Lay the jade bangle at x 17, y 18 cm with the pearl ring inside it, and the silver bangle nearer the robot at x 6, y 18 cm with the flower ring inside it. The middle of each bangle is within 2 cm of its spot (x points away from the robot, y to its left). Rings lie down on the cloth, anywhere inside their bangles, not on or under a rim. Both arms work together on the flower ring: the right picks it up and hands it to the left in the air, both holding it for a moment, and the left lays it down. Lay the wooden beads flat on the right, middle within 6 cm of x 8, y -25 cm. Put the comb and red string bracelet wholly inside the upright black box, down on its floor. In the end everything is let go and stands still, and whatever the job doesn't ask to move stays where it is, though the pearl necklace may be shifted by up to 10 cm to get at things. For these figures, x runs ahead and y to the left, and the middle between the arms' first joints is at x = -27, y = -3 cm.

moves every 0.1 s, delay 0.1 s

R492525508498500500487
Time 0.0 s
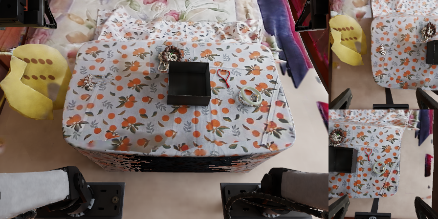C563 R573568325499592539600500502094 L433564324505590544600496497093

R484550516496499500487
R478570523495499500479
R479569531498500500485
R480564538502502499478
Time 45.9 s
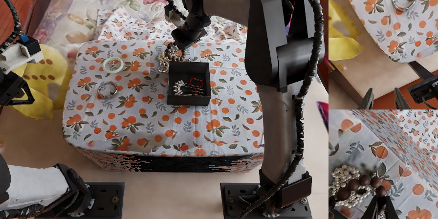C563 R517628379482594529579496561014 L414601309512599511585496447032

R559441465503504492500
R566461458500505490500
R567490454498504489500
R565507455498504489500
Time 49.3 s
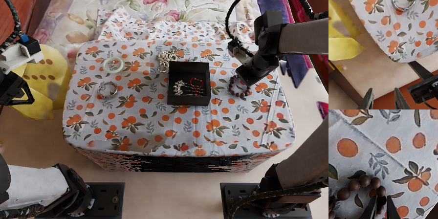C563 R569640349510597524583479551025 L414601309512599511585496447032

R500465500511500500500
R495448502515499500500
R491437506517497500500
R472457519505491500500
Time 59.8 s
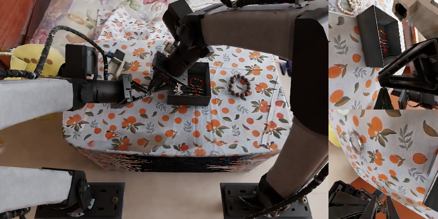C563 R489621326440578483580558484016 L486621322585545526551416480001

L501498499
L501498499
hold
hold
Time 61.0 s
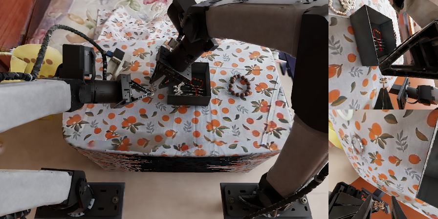C563 R493618329441579484580557483034 L483619322586543527549416476001

R576484489509499481519 L441521525491485512500
R585479485512498478513 L440532522489485514500
R587480482513497476519 L442541519487486515500
R588484482512496475513 L441544519487485515500
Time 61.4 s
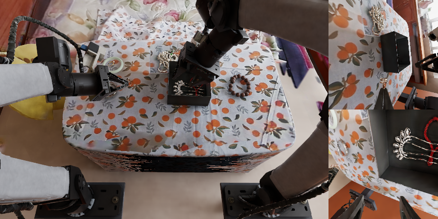C563 R516613327456589493589543486058 L465623332576552538560421489001

R589487481511496474519 L452538515489488513500
R589488482510496474513 L462531511491490511500
R588487482510495474519 L478527505491495507500
R587486482510495474513 L486528502489497504500
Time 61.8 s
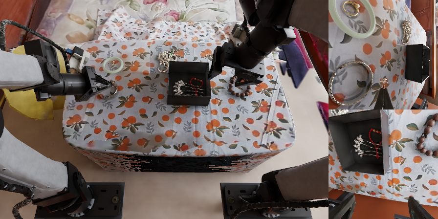C563 R543609324478597504597523489082 L454631336567561542567426500001

R571488484508495478512 L491527499489498502500
R554491487506495481506 L493525498489498502500
R530495491504494488500 L494520497491498502500
R515497493502495492500 L494518498492498502500
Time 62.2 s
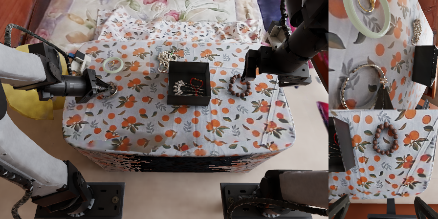C563 R562607321495599510599506492093 L453636336568563538567426504001

R507497495501497496500 L495514497493498502500
R505497497502499497500 L494512497494498502500
R504496497 L494510498494498502500
R504496497 L494510498494498502500
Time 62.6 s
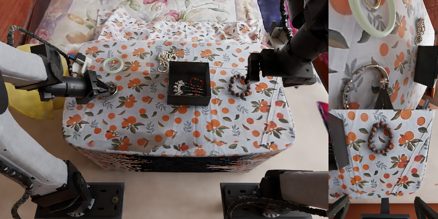C563 R563607320497599510600503494093 L453637336568563537567426505001

R503497497 L495510498494498502500
R502499498 L495510496494498502500
L496509496494498501514
L497506496496498501512
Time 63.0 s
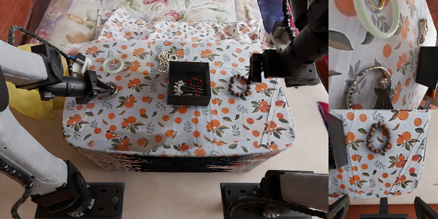C563 R564606319499599512600502494093 L452639337567565537568427507004

L495504496497497501508
L494501496498497500500
L494481496506497503500
L496461496513498505500
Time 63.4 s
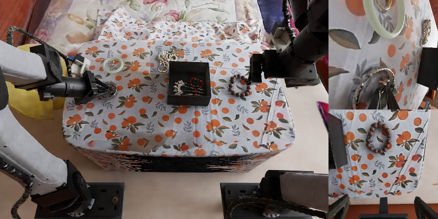C563 R564606319499599512600502494093 L450639336565566537568427510012

L495449492512498512500
L492447490506497517500
L486460482493494522500
L481470477483492526500
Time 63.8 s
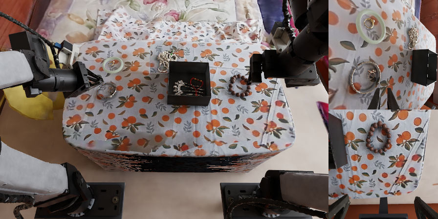C563 R564606319499599512600502494093 L447622335553571547578438505012

L479474472477490529527
L476477467474488530527
L474477464473487531540
L472476462473486532528
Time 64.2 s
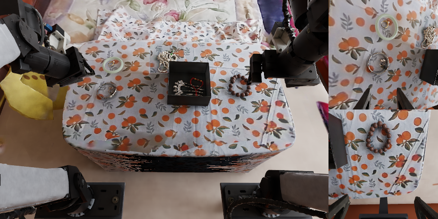C563 R564606319499599512600502494093 L441611330526590534592466521051

L475480466478488527540
L479486470481490522528
L485496476486492514516
L491500484491495509500
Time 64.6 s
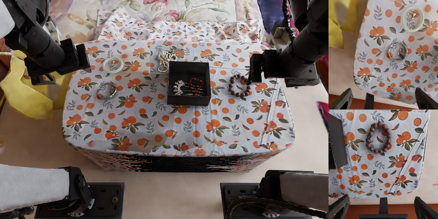C563 R564606320499599512600502494093 L436604324502598519594492532093

L496500491496497505500
L498498496499498503500
L499498498
L500498499
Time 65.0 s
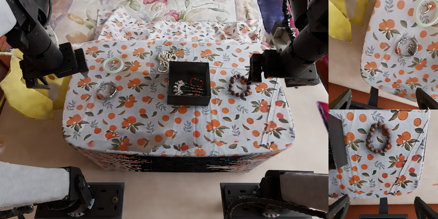C563 R564606320499599512600502494093 L435604322498599515594496534093

L500498500
L501498500
L500498500
L500498500
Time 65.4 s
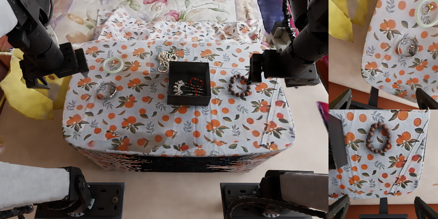C563 R564606320499599512600502494093 L435604322497599515594497535093

hold
hold
hold
hold
hold
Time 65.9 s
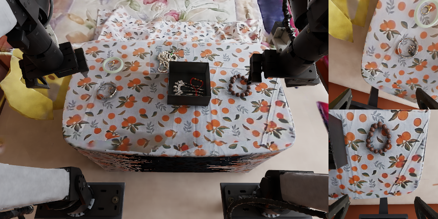C563 R564606320499599512600502494093 L435604322497599516594497535093

hold
hold
hold
hold
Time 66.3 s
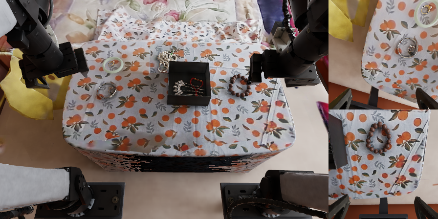C563 R564606320499599512600502494093 L435604322497599515594497535093

hold
hold
hold
hold
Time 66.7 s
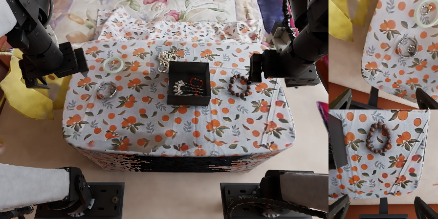C563 R564606320499599512600502494093 L435604322497599515594497535093

hold
hold
hold
hold
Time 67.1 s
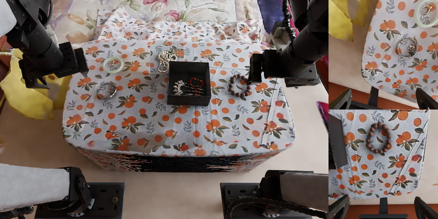C563 R564606320499599512600502494093 L435604322497599515594497535093

done
